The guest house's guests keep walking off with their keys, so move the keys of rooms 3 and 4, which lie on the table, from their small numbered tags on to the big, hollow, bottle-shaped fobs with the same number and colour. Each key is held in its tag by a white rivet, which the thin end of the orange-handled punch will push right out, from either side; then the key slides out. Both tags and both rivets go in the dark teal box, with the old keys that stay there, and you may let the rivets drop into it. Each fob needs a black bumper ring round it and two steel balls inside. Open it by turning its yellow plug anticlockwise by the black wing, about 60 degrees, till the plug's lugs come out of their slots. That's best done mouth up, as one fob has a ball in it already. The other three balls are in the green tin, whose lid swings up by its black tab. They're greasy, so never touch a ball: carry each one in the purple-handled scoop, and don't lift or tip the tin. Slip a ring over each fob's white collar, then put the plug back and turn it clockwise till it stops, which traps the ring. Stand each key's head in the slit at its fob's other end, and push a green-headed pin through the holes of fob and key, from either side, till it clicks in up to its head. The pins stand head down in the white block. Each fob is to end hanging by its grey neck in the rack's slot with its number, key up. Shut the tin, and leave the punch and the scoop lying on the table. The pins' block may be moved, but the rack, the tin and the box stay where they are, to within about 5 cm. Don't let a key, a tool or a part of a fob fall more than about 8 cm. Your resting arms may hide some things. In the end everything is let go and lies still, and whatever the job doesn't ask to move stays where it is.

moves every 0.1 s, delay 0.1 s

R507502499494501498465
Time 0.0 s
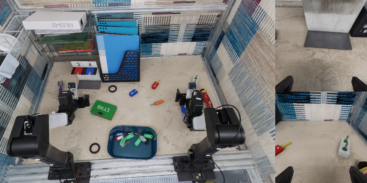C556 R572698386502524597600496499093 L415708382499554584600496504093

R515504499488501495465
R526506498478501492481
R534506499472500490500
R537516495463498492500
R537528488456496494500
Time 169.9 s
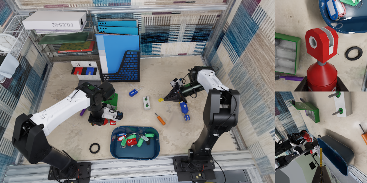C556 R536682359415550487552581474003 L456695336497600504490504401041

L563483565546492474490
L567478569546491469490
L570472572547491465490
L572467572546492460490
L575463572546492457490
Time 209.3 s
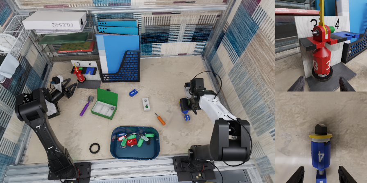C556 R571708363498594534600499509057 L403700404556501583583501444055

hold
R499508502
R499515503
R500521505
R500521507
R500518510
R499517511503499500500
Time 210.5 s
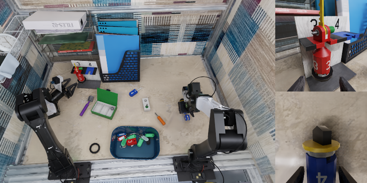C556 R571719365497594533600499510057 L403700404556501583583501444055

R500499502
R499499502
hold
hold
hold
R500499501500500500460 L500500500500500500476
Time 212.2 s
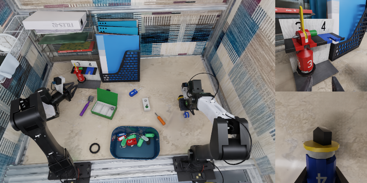C556 R565709365490590541599503517040 L412693393557512581582494443032

R428481490526473522490 L554484440470507509500
R426478495528471523490 L554494436465508510500
R425471500531470524490 L557498436462510514500
R425465502533469525490 L560494435461511517500
R426462502533468526490 L564490435462514523500
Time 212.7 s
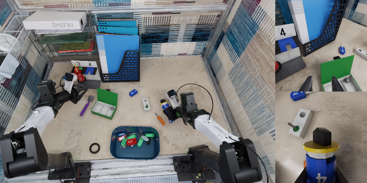C556 R540707357453572551584519552040 L435678375563539568576487437032

R425459501533467526490 L562491435462515527500
R425458499533466526490 L557494438466515533500
R426457496533465526490 L550498441469515538500
R428453494534465527490 L544501445476515542500
R429450492535464528490 L537500448481515544500
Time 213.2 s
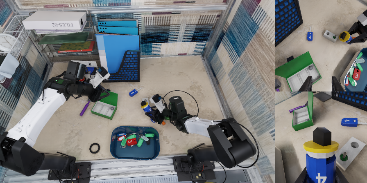C556 R513704354418543537550521584040 L468667358557576531561486422032

R431446490535464528490 L520512460488509535500
R432441490536464529490 L506523473492504526500
R443443489534468526490 L488523482494499518500
R455451487529473522490 L487513491496498511500
R475463487521482515490 L490506493498499506500
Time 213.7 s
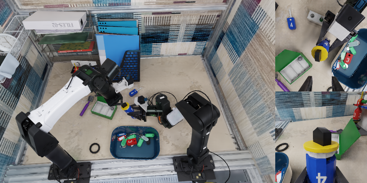C556 R487696351401512506506504600040 L480670349532594514553495415032

R489473489514490510490 L494502492498500504500
R498482492509495507490 L495501492498500503500
R499487495507497505490 L496501492498500503500
R499489496505498504490 L497501493
R499491497504499503490 L498500495
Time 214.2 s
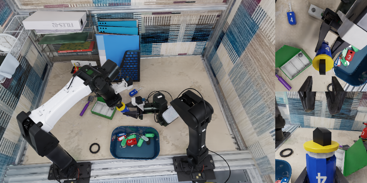C556 R483691349400502495495493600040 L478671348528595513554496416032

R499492498504499503490 L499499497
R500494498503500502490
R500496499
hold
hold
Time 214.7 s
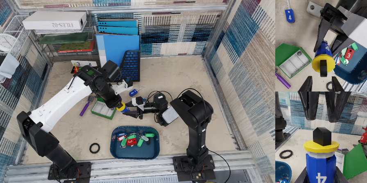C556 R483689348400500494494489599040 L478672347527596512554496416032

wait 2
L504505500501499498500
L507511500501498497500
L509514501502498497500
L510512505503498497500
L509504507503499497500
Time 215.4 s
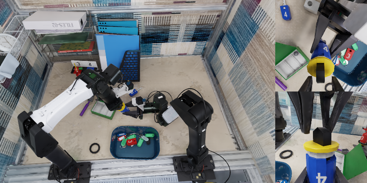C556 R483689348400500494494489599040 L479676345526596511554494416032

L507499507503499497500
L504497506503499497500
L503497504502499498500
L503498504
L502498503
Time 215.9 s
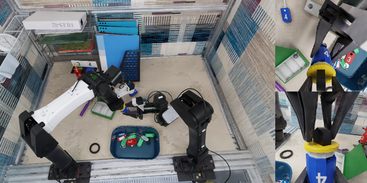C556 R483688348400500494494489599040 L480677346528595512555495417032

L502498503
L501498502
L501498501
hold
hold
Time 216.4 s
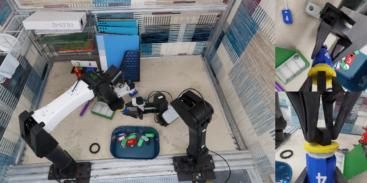C556 R483689348400500494494489599040 L481677347529595513555495417032

L500499500501500499468
L500499500501501499468
L500499500501501500487
L499500500500500500489
L500501500500500500489
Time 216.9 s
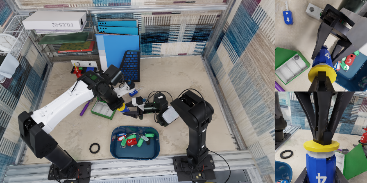C556 R483688348400500494494489599040 L481677347529595514555495417011

L500501500500501500489
L499501500498494499490
L499501500495487499490
L499501500490472496490
L499501500486460494490
L498501501482448493490
L498501501479440492490
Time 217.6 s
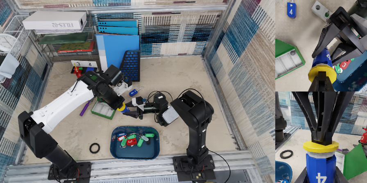C556 R483688348400500494494489599040 L481677347529595514574487434011

L498501501480440492490
L498501501481444492490
L498501501484455493490
L498501500488466495490
L499500500492479496490
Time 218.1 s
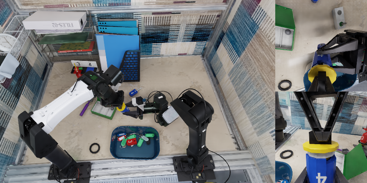C556 R483688348400500494494489599040 L480677347528595514596472493011

L499500499495489498490
L497497500497494498490
L496494500498497499490
L495489499498498499490
L494484498
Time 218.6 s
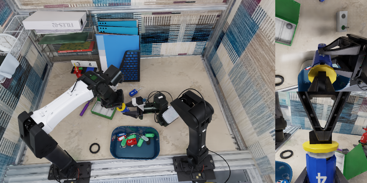C556 R483688348400500494494489599040 L480677346528595514595471506011

L492479497
L491477497
L492481497
L492485497
L493492496
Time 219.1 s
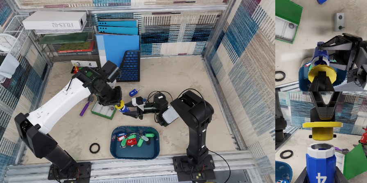C556 R483688348400500494494489599040 L479670346529595514595469507011

L495495498
L496496499
L497495500
L497495500
L497495501
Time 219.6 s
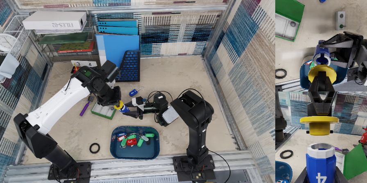C556 R483688348400500494494489599040 L478670345529595513595470507011

L498497501
hold
hold
hold
hold
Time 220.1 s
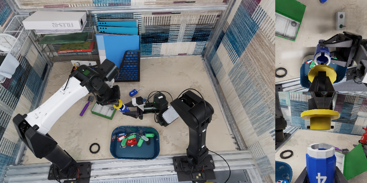C556 R483688348400500494494489599040 L477668345529595513595470508011

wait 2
L487504502501501502490
L475507503501503504490
L452514502501506508490
L437519498501509511490
L430530490499514513490
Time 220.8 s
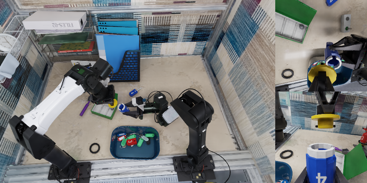C556 R483688348400500494494489599040 L468670347526596513596473507011

L431538484498518514490
L456556484496522516490
L479569488496524516490
L505577493497523515490
L519579496499520513490
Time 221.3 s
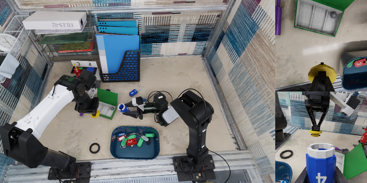C556 R483688348400500494494489599040 L448688340511599502599489491011

L520570499501515510490
L515560500503510508490
L507545504504505505490
L503535504504503503490
L501526504503501502490
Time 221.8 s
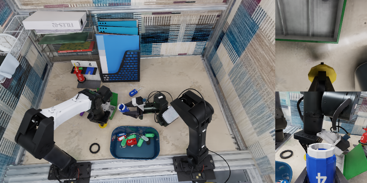C556 R483688348400500494494489599040 L454712338502600499596498474011

L499521501501501502490
L499515499500501503490
L497513497499501504490
L496511495499501504490
L495510494498501504490
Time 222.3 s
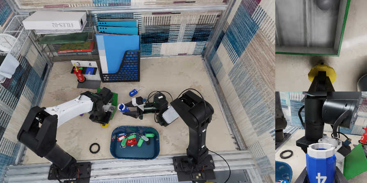C556 R483688348400500494494489599040 L455715341503600502596498474011

L495510493498501504490
L495510492498501504490
L496508493498501503490
L498505496
L498503498
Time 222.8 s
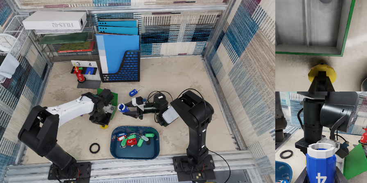C556 R483688348400500494494489599040 L454717339501600501596500473011

L498503498
L498503498
L498503498
L498503498499500501521
L498503497499500501521
L498502498499500501517
hold
L501498501
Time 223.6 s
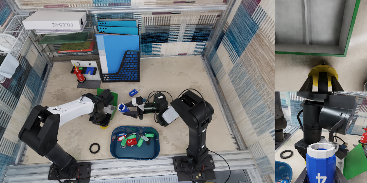C556 R483688348400500494494489599040 L454718339500600501596500473031

L501498501
L501487500
L500476500
L497469490500502500500
L495464481502504499500
L487474460502508499500
L479488444500511499500
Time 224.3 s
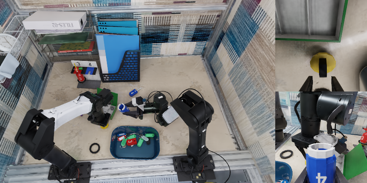C556 R483688348400500494494489599040 L453712336500600501595500470031

L474502435498512501500
L475505439498512501500
L483503454499510500500
L487501465500508499500
L493499480500504500500
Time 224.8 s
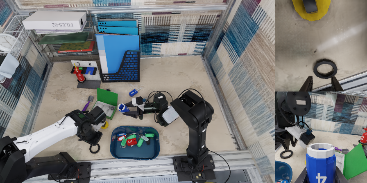C556 R483688348400500494494489599040 L445712313499600500590501455031

L496499490
L499498497
L499498499
L499498499
L499498499
L499498499
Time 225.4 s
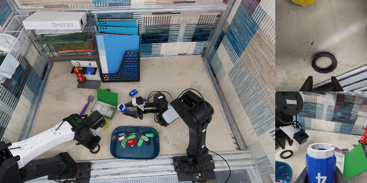C556 R483688348400500494494489599040 L444712309499600500588501452031

hold
hold
hold
hold
hold
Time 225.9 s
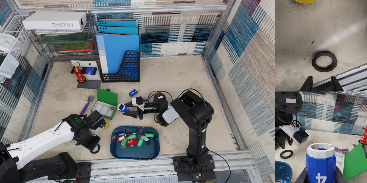C556 R483688348400500494494489599040 L444712309499600500588501453031

L502508499500502499537
L503515497500505499537
L504522497500505499519
L506524500500505499500
L507523503501504498500
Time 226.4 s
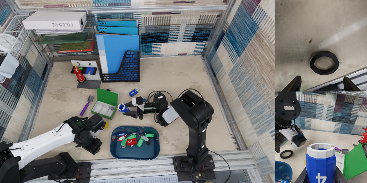C556 R483688348400500494494489599040 L443716307498600499587501451067

L507522504501503498500
L507514505502503497500
L507508505502503497500
L507503505502503498500
L505502503501503499500
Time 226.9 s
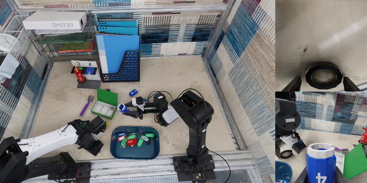C556 R483688348400500494494489599040 L444722307499600500587501451067

L503502501
L503502501
L502501501
hold
hold
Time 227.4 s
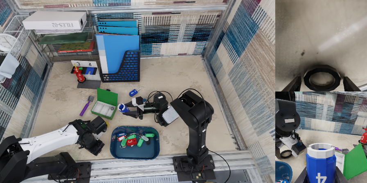C556 R483688348400500494494489599040 L445723308499600500586501449067

hold
hold
L500500500500500500460
L500500500500500500460
L500500500500500500460
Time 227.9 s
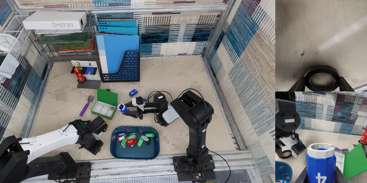C556 R483688348400500494494489599040 L445723308499600500586501448053

L500500500500500500460
L500500500500500500460
L500486500
L500472500
L509451509501497496490
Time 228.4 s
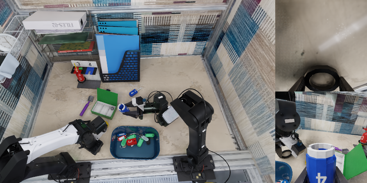C556 R483688348400500494494489599040 L444722308499600500586501448053

L517436518503494493490
L524431525503490490490
L526431527502488489490
L528436530500486488490
L531439532500485487490
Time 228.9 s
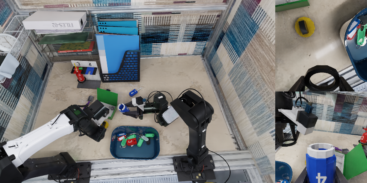C556 R483688348400500494494489599040 L453699318509599509587496452053

L537445537500484485490
L542450541501483482490
L545460544502483481490
L546467546502483480490
L540483537502487483490
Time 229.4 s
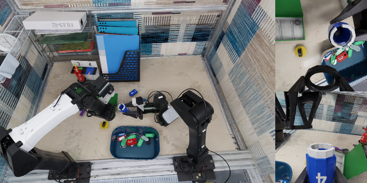C556 R483688348400500494494489599040 L468678334524596516592483466053

L533496529502490486490
L521500517502494490490
L513498511501496492490
L508497507501497494490
L506498505500497495490
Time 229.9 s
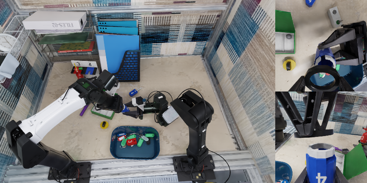C556 R483688348400500494494489599040 L478676344533592521593472475053

L505498504500498496490
L503498504500498496490
L503498503500498497490
L502499502
L500499502
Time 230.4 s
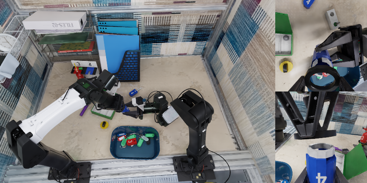C556 R483688348400500494494489599040 L479676345536591522592469476053

hold
hold
hold
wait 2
L499503501500500499490
L498506503501499497490
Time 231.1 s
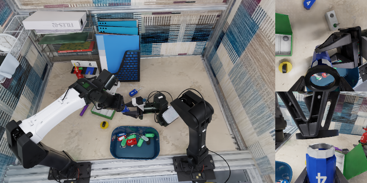C556 R483688348400500494494489599040 L479676345537590522592468477053

L499505502501499497490
L501500502502499497490
L503493502503500497490
L503493501503500497490
L502493500502500498490
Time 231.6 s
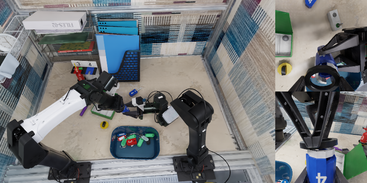C556 R483689348400500494494489599040 L479680346537590522592467479053

L501494499
L501494499
L501494499
L501494499
L500496500
L500497500
